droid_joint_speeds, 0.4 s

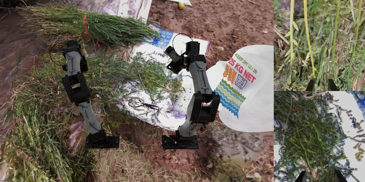R joints -4 93 84 -49 -28 -44, 408 -180 211, 50 43 -75, 72 -69 8, 39. L joints 18 123 112 -63 1 -86, 458 375 114, 27 7 -96, 93 23 27, 20. Camera -190 10 976, 48 1 -88, 0 -100 -2

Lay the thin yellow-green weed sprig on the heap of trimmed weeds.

[0.00, 0.00, 0.00, 0.00, 0.00, 0.00, 0.57, 0.00, 0.13, 0.02, -0.02, 0.00, 0.01, 0.78]
